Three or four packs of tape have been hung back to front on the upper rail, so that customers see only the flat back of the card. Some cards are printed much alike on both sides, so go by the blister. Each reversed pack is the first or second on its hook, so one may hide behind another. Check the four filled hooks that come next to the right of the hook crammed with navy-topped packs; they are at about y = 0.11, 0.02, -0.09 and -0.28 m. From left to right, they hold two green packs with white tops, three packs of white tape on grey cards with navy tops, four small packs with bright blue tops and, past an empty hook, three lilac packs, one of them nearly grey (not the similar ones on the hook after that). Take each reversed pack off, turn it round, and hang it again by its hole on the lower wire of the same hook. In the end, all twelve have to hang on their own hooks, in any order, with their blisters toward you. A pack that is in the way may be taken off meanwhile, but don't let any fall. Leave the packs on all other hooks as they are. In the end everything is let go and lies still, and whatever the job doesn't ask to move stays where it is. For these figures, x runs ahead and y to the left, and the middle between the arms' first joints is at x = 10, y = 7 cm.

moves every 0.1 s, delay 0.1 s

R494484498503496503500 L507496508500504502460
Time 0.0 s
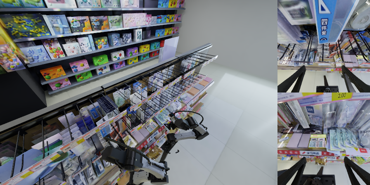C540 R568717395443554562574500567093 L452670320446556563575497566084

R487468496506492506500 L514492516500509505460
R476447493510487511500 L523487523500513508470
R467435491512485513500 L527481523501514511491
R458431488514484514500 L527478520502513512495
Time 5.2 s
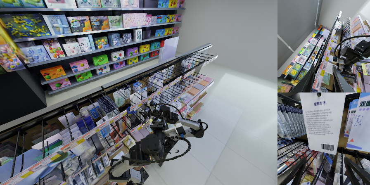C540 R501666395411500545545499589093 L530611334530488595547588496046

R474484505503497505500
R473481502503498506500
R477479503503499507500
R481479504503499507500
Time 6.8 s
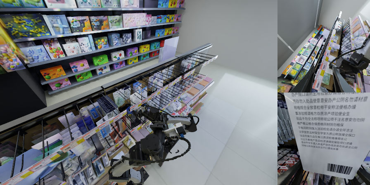C540 R489665399424498565565495576093 L530611334530488595547588496046

R504487501501501504500
R504487501501501504500
R504487501501501504500
R504487501501501504500
R504487501501501504500
R504487501501501504500
R504488501501501504500
R504490501501501503500
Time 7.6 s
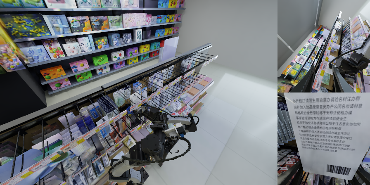C540 R490664399424496565566496575093 L530611334530488595547588496046

R503494500
R502496500
R502496500
R502496500
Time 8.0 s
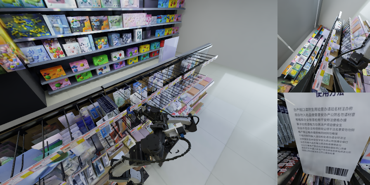C540 R490663399425495566566496575093 L530611334530488595547588496046

R502496500
R502497500
R502497500
R502498500
R502498500
R502498500
R502498500
R502498500
R502498500
R501498500
R502498500
R502498500500500501460
R502498500500500501460
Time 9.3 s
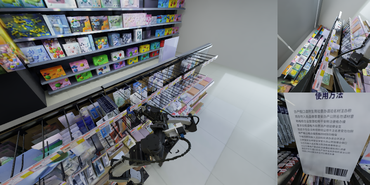C540 R490663399425495566566496575088 L530611334530488595547588496046

R501498500500500501460
R501498500500500501460
R502498500500500501460
R502498500
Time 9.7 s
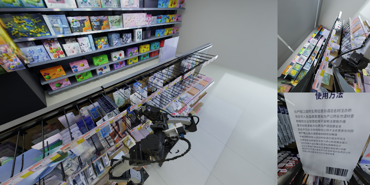C540 R490663399425495566566496575088 L530611334530488595547588496046

R501498500
R501498499
R502498499
R502498500
R501498500
R501498499
R501498499
R501498500
R501498500
R501498499
R501498499
R501498500
R508498492 L501499504
R514497484 L503499508
R520497477 L501498507
R523500476 L503499503
R522498479 L504501500
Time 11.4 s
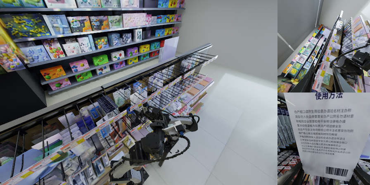C540 R495662394425495566566497575088 L530610336529487595548588497046

R520496481
R518494482
R518493482
R517495484
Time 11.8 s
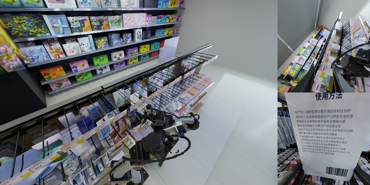C540 R501660386425494566566497575088 L531610336530488595548588496046

R516496486 L498500500
R514499489
R512502492
R508508496
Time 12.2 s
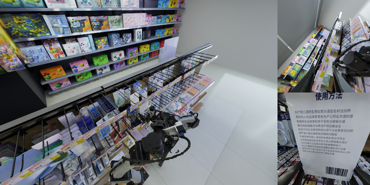C540 R505657382424493565565498576088 L530610336530488594547588496046

R505515497
R503524498501501497490
R501529497501500497490
R503528493
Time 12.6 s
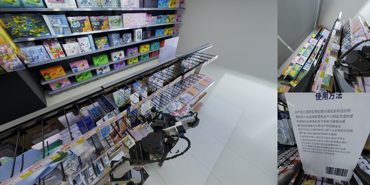C540 R506662381425493566566497575088 L530610336530488595547588496046

R506526489
R514507497508498497490
R521490509516498495490
R528473516524498494490
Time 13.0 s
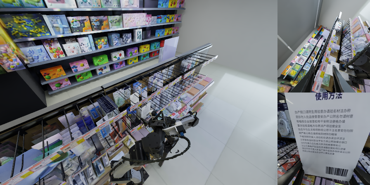C540 R512663382425490565566491575088 L530610336530488594547588496046

R530467516530496493490
R525467507535495491490
R521467501538495490490
R517466493540496490490
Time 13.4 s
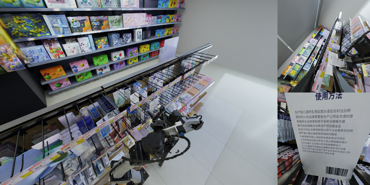C540 R524652389426475563567473569088 L530610336530488595547588496046

R517463489540497492490
R519459485540499495490
R521456484540500497490
R520455481539502499490
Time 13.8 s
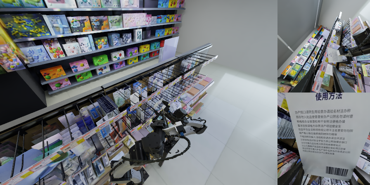C540 R532641388426458553567447553088 L530610336530488595547588496046

R520455479539503500490
R517455475538503501490
R516456474538504501490
R513456472538505502490
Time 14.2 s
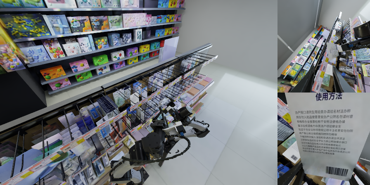C540 R540627384431441540571435526088 L530610336530488595547588496046

R507457471538505502490
R497460470537505501490
R489462470537506500490
R480465471537505499490
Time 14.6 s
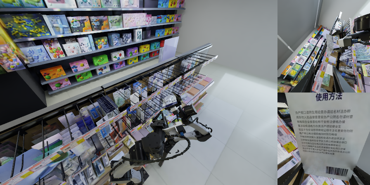C540 R545611378438425523576435496088 L530610336530488595547588496046

R478466474536506500490
R478475479530505499490
R479483483524502498490
R485494488516501498490
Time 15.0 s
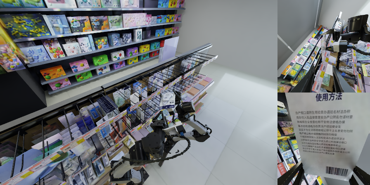C540 R540600371440420502576443470088 L530610336530488595547588496046

R490499493509500498490
R492503495505499497490
R492504499502499497490
R491505501501499496490
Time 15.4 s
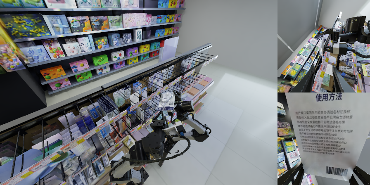C540 R540599369441419497577446466088 L530610336530488595547588496046

R490505502500499496490
R490506503499499496490
R490505503499499496490
R490505503499499496490
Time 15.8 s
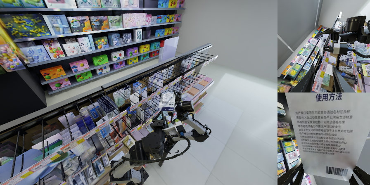C540 R540599369441419496577446465088 L530610336530488595547588496046

R489506503498499496490
R489506504498499496490
R489506504498499496490
R489506505498500496490
R489506504498500496490
R489506504498500496490
R489506505498500496490
R489506505498500496490
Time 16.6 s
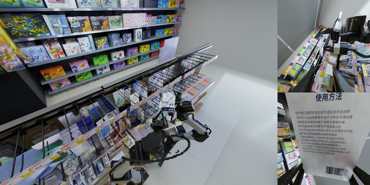C540 R540599369442419495577447465088 L530610336530488595547588496046

R489506505498500496490
R489506505498499496490
R489506505498499496490
R489506504498499496490
R489506504498499496490
R488506504498499496490
R488506505498499496490
R488506505498499496490
R488507505497499496490
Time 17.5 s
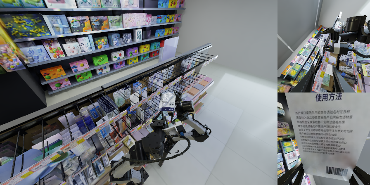C540 R541599369442419495577447464088 L530610336530488595547588496046

R488507505497499496490
R488507505497499495490
R493504503499500497505 L508496508501501502495
R499501501500500500500 L516492515501502505495
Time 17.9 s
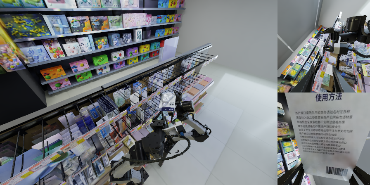C540 R541599369442418495577447464088 L529609337528487595548588498043

R498501501 L519493517501503505494
R497502501 L524500514500506505500
R495503502 L521508508499507505500
R493504503498499497500 L512505501499507503500
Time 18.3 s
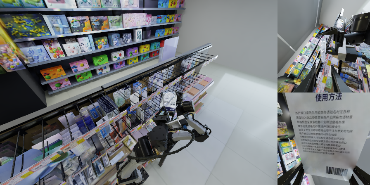C540 R542598368445417494579450464088 L535609343528489595543590498039

R492505503498499496500 L503500496500506500500
R492505503498500496500 L500499496500504499500
R492505503498499496500 L502501498
R492505504498500496500 L502501498
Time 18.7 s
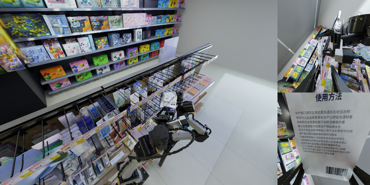C540 R542598368445417494579450464088 L536608343531489595542591497039

R491506504498500496500 L502501498
R491506503498499496500 L502501498
R491506504498499496500 L502500498
R491506504498500496500 L502500498
R491506503498500496500 L501500498
R491506503498499496500 L502500499
R491506504498500496500 L502501499
R491506505498500496500 L502501499
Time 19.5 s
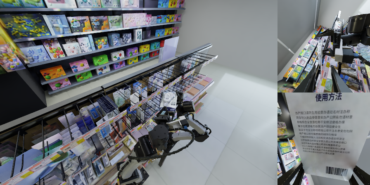C540 R542598368445417494579450463088 L535608343531489595542591497039

R491506504498500496500 L503501499
R495503502499500498500 L502501499500501500495
R499501501500500500500 L500501500500500500495
R499501502 L500501500500500500490
R497502502 L501501500500500500490
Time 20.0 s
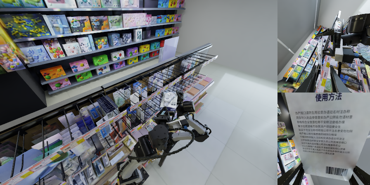C540 R543597368446416494580452463088 L536608343531489595542591497031

R495504502499500497500 L501501500500500500490
R493505502498499496500 L501501500500500500490
R492505503498499496500 L501501500500500500490
R492505503498499496500 L500501500500500500490
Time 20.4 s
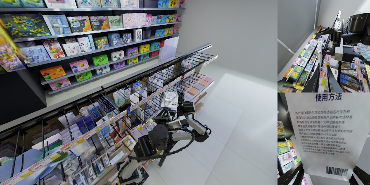C540 R544597367447415493580453462088 L535608343531489595542591497016

R492505503498500496500 L501501499500500500492
R493505503498499496500 L502502500500500501494
R493504504498500497500 L503503500499500501495
R494504504498500497500 L503504501499500502495
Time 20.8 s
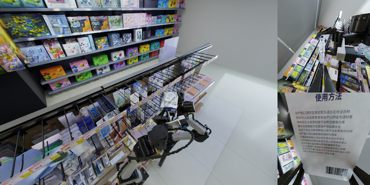C540 R543597367446416493580453462088 L534607343530488595544590498003

R494504504498500497500 L504504501
R495503504498500498500 L505504501
R496502503 L505503500
R496502503 L505503500
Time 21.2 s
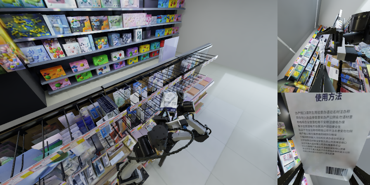C540 R543597367446416493579452463088 L534608343529488595542591498002

R496503503 L506503500499502500505
R496502503 L506503500
R496502504 L506503500
R496502504 L506503500
R496502503 L506503500
R496502503 L506503500
R496502503 L505503500
R496502504498500498514 L505503500
R496502504498500498506 L505503500
R496502503498500498505 L505503500
R494504504498500498500 L502501500
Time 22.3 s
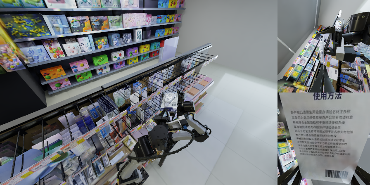C540 R544597367447416493580453462092 L536609343530489595543590497002

R493505504498500497500
R492505505498500497500 L498498499
R499520504497500496500 L497498499
R506535504497500496500 L497498499
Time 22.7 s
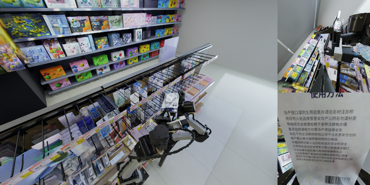C540 R545597367447415493580454462092 L536609343531490595543590496002

R504541498502496494500 L496498499
R498535491506490492500 L496497499
R490530485509484490500 L496497499494502479500
R487531481510480487500 L496497499487504457500
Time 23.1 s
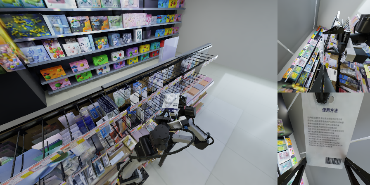C540 R549606365447416488579456457092 L537610343531490594545589494002

R488532479511479486500 L497497498481506439500
R490532479511480486500 L497497498478507430500
R489532481511480486500 L496496498477507424500
R487533486510481485500 L495496498477507422500
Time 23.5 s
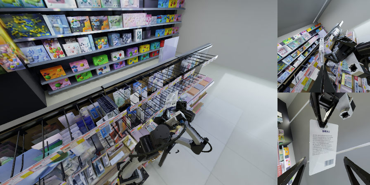C540 R549613357444425466581458459092 L538611343532491594585546476002

R487526496504486487500 L495495497477507420500
R488519503499490489500 L492492496477507419500
R490512507495494491500 L490489496477507418500
R489508511493496492500 L489490496477507418500
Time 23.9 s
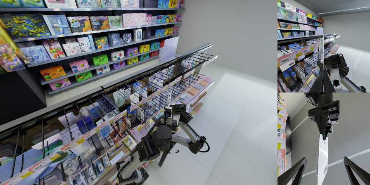C540 R549618352444432452583458462092 L539612343532491594590471467002

R487506517491498492500 L490491497476508420500
R487505519491498492500 L491492497476508421500
R483499520490498493500 L491492497477508422500
R479493521490499493500 L491493498477508423500
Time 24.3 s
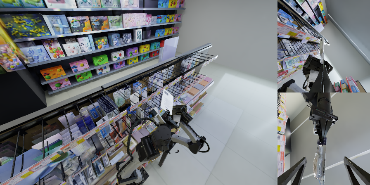C540 R549619351444433451583458462092 L539611343531490594541411477002

R476489523490499492500 L492494498484505444500
R473489526489502492500 L492493498490503465500
R473496528489503491500 L492493498496501482500
R474501528489502490500 L491493498499499491500
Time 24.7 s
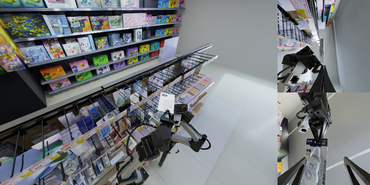C540 R548614350446433449584459465092 L539611343531490594496401491002

R477503526489502491500 L492495498500499496500
R480503523490501492500 L492495498
R481503522490501492500 L492495498
R482503521491501492500 L492495498
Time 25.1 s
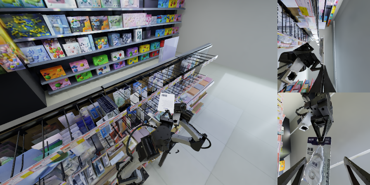C540 R547614351445433451583458464092 L539611343531490594492401492002

R482503520491500493500 L492495498
R483503520491500493500 L492495498
R483503520491500493500 L493495498
R483503520491500492500 L495497498
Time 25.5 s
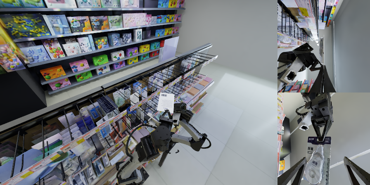C540 R547614351445433451583458464092 L538610343531489595491401492002

R483503520491500492500 L497498499
R483503519491500493500
R483503519491500493500
R483503519491499492500
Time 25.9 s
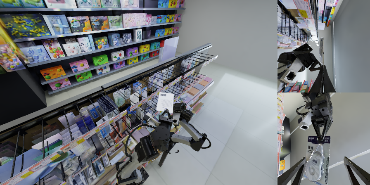C540 R547614352444433451583458463092 L537610343530489595491401491002

R484503519491500492500
R484503519491500493500
R484504518491499493500
R484504518491499493500
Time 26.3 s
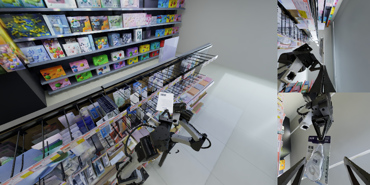C540 R547614352444433451583458463092 L537609342530489595492401491002

R484504519491499492500
R484504519491499492500
R484504518491499493500
R484504518491499493500
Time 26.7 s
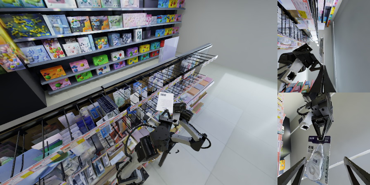C540 R547614352444433451583458463092 L537609342530489595493401490002

R484504518491499493500
R500500500500500500500
hold
hold
R495501506497500497500
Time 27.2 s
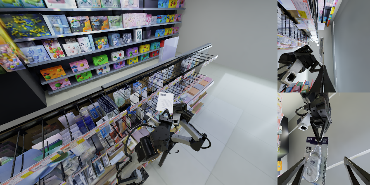C540 R549614350447433449584462462092 L537609342530489595493401491002

R492502509495500496500
R492502509495500496500
R492502509495500496500
R493501507496500496500
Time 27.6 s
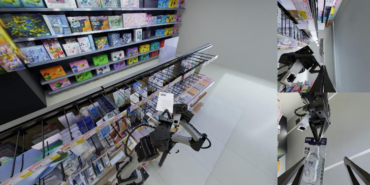C540 R549614349447433448585463461092 L537610342530489595493401491002

R497500503498500498500
R499500501499500499500
R499500501
R497500503
R495501505497499497500
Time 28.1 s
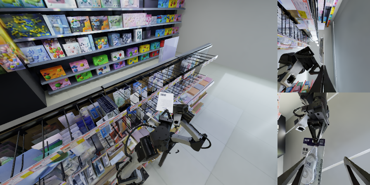C540 R550614348448433447585466460092 L537610342530489595493401491002

R494501507497500497500
R493501507496500497500
R493501508496499496500
R492501509495500495500
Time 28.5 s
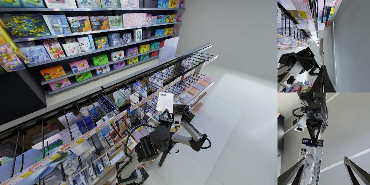C540 R551614347449433446586468460092 L537610342530489595493401491002

R491501510495500495500
R491501510495499495500
R491501510495499495500
R491501510494499495500
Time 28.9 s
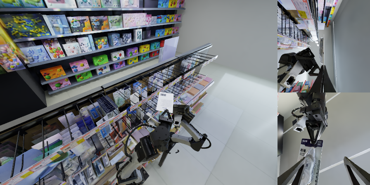C540 R551614347450433445586469460092 L537610342530489595493401491002

R490501511494499494500
R489501512494499494500
R489501512494500494500
R489500511494500494500
R489500512494500494500
R489501512494499494500
R489501512494500494500
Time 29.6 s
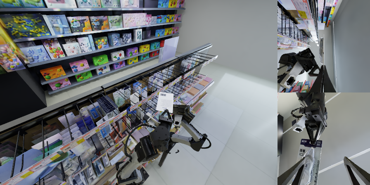C540 R552614346450433445586469460092 L537609342530489595493401490002

R489501512494499494500
R489501512494499494500
R489501512494499494500
R489501512494500494500
R489501513494500494500
R489501512494500495500
R490501511494499495500
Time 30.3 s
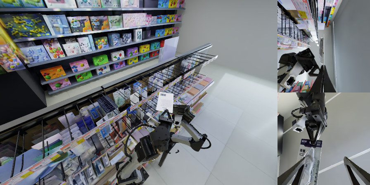C540 R551614347449433445586468460092 L537609342530489595493401490002

R490501511494499495500
R490501511494500495500
R490501511495500495500
R490501511495500496500
